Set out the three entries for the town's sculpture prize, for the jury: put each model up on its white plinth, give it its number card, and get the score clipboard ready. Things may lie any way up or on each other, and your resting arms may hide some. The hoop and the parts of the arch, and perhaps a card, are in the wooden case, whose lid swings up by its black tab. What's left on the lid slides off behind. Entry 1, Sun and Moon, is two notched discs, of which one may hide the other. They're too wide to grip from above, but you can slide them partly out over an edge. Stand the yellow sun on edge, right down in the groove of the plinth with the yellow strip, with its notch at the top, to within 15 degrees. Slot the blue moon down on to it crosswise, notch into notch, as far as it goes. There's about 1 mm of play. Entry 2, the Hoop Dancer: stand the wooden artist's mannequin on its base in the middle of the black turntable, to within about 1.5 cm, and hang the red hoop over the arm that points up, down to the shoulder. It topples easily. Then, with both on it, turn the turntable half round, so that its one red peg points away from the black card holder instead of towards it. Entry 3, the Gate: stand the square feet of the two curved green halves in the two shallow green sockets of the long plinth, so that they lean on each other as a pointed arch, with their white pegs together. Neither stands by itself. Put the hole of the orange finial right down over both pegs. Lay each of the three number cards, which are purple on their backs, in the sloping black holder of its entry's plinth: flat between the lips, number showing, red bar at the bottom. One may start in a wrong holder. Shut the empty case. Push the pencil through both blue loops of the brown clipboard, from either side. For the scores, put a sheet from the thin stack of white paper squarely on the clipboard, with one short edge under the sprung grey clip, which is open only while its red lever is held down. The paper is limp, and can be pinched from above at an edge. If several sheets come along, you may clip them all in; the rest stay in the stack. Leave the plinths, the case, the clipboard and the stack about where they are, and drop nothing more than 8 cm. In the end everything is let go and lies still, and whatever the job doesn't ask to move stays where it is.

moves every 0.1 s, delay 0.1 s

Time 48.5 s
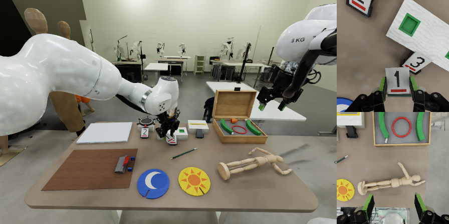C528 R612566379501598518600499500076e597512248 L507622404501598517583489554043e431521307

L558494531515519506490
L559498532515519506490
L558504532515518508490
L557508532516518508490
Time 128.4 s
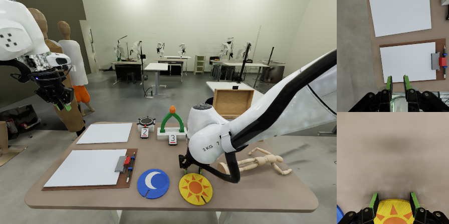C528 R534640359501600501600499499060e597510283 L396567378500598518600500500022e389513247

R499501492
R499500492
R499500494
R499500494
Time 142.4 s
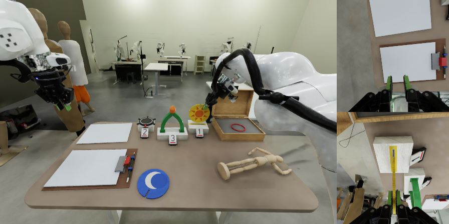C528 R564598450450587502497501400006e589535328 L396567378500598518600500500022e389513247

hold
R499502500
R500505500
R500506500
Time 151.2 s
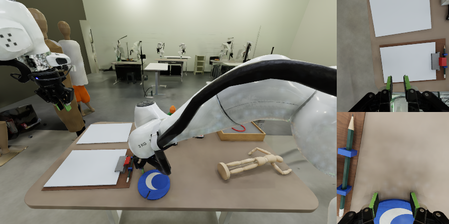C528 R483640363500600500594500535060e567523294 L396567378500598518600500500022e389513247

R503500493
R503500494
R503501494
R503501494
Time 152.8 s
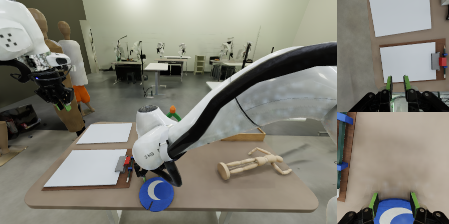C528 R487640352500600500594500535060e572519290 L396567378500598518600500500022e389513247

R503501493
R504501493
R503500493
R503500493
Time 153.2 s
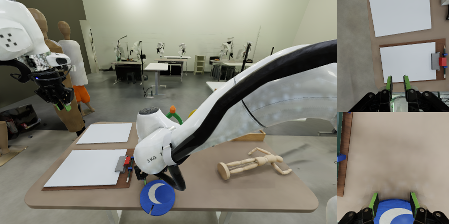C528 R488640349500600500594500535060e574518289 L396567378500598518600500500022e389513247

R503500494
R502500496
R502500496
R502500495
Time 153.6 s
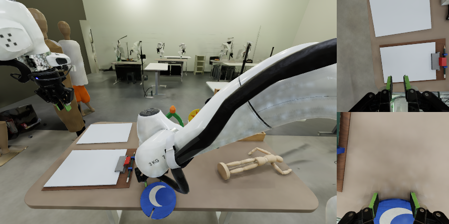C528 R489640347500600500594500535060e575517288 L396567378500598518600500500022e389513247

R503501492
R503501492
R503501493
R502501496
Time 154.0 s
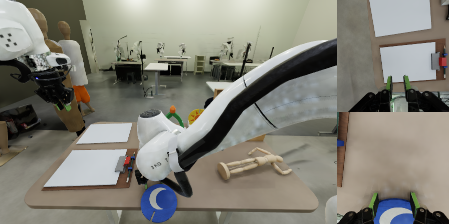C528 R490640344500600500594500535060e576516287 L396567378500598518600500500022e389513247

hold
hold
hold
R500487502501498500500
R499474502502497500500
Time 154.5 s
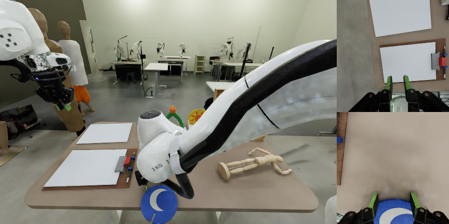C528 R490640343500600501594500535060e578515286 L396567378500598518600500500022e389513247

R502465492506486501470
R506469482511477502470
R509476474514473502472
R510478476515472501481
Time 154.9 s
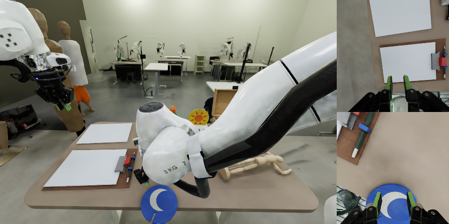C528 R490627339497599511582496557045e587511281 L396567378500598518600500500022e389513247

R509480478515472499490
R507484477516472499500
R508489477517472497500
R508490478517473496500
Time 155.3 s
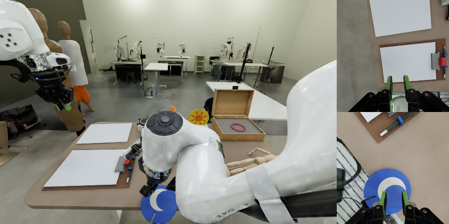C528 R493619329489595530551479583030e602508275 L396567378500598518600500500022e389513247

R508493478517474494500
R507496478518475494500
R508501478519476492500
R508504478519476492500
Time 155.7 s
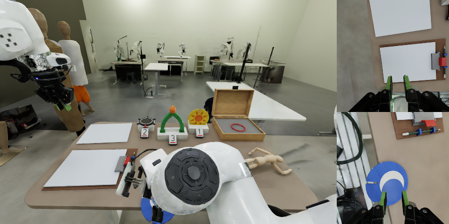C528 R496617319481586548513454588030e611508270 L396567378500598518600500500022e389513247

R507506479519478490500
R507508480519479490500
R505507485515485492500
R504505489511489495500
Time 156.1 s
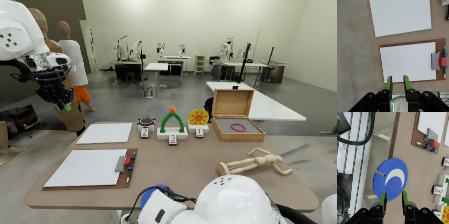C528 R499620310474574562479433571030e614508266 L396567378500598518600500500022e389513247

R502501497505495497500
hold
R499498502
hold
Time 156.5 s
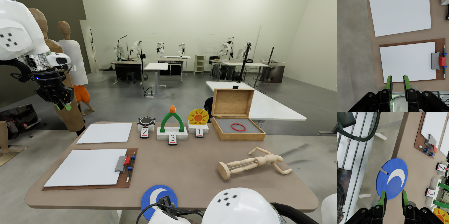C528 R500621308472571565472429565030e614508265 L396567378500598518600500500022e389513247

hold
hold
hold
R501507498509503503500
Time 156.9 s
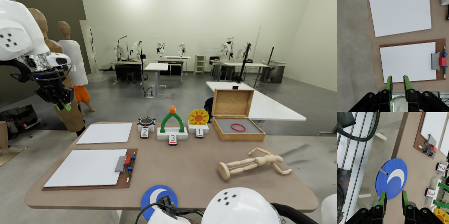C528 R500621308473571565472429565030e613508265 L396567378500598518600500500022e389513247

R503515497517505505500
R502522492524506507500
R502521494523507507500
R500518494524507508500
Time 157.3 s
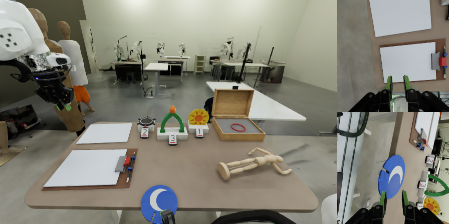C528 R502627307474551582481414547030e600509265 L396567378500598518600500500022e389513247

R501520493523507508500
R501521493524507508500
R500520493524507507500
R498516502519505506500
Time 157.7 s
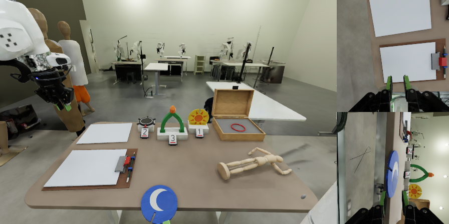C528 R504635305480517596494402516030e570517267 L396567378500598518600500500022e389513247

R496513512515504505500
R495504523507502503500
R494501523
R495499517
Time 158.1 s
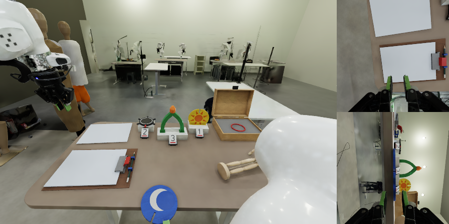C528 R503639310485499599499400498030e551530268 L396567378500598518600500500022e389513247

R497498513
R498501507
R498501505
R498501504499499500470
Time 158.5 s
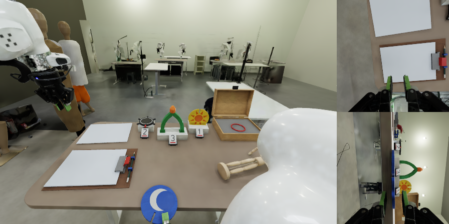C528 R502639315485499599499400499030e552529270 L396567378500598518600500500022e389513247

R498500501500499500470
R499499500500499501472
R499499500500499501481
R499500500500499500490
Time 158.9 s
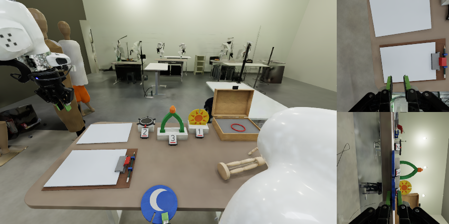C528 R502639315485499599499400499008e552529270 L396567378500598518600500500022e389513247

R499500500500499500494
R499500500500500500494
R499500500499500501494
hold
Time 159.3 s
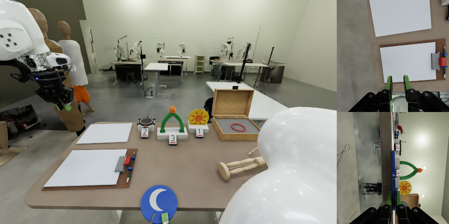C528 R502639315484499599500400499006e553529270 L396567378500598518600500500022e389513247

hold
hold
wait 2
R501488496 L518501505495511497500
R502475493 L536502510491521495500
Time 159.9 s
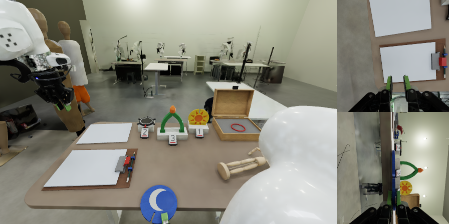C528 R502638315484500599500400500006e555527270 L397567378501599517600499497022e389512249

R503459498495495499494 L552502517488528492508
R503454507490490499494 L554501519488530491508
R505447523482484501494 L554500516488531488506
R505443531477480503494 L553499516489531487500
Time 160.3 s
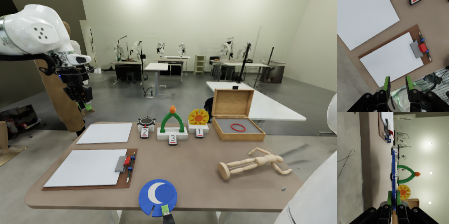C528 R502623316476509597500400509006e577515268 L417568384516599498590485458030e391509267

R505445535472479507494e651492475 L555500517491530485500
R507444539468479511494e633511477 L555500517492530483500
R507448538464482515494e598518485 L554500517494529481500
R507450538461485518494e562516495 L553500518494528480500
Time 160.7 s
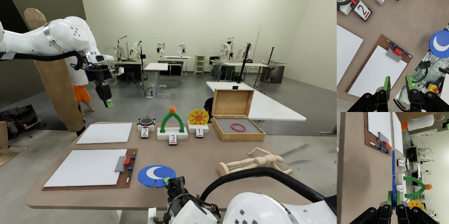C528 R503605328455535582504409541006e620510262 L440569390531592475556461427030e401509289

R507454537460490520494e531509503 L554500518496527479500
R506457536461495520494e504501504 L554500517496527478500
R505463533463501519494 L554499518497525476500
R501472528466505515494 L554499518497524475500
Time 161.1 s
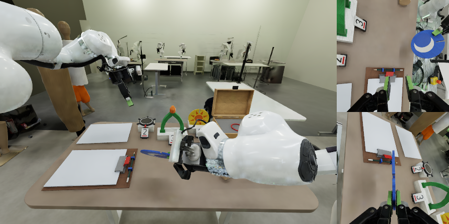C528 R506587344435555552520447582006e637514265 L466570397546575452502446416030e414520313

R501483521463510513494e564529565 L552499518499521474500
R506477528457512515494e567537571 L550500517500520475500
R508482530455514515494e552536563 L538499513500514480500
R503487522455514513494e533529553 L528499510499511486500
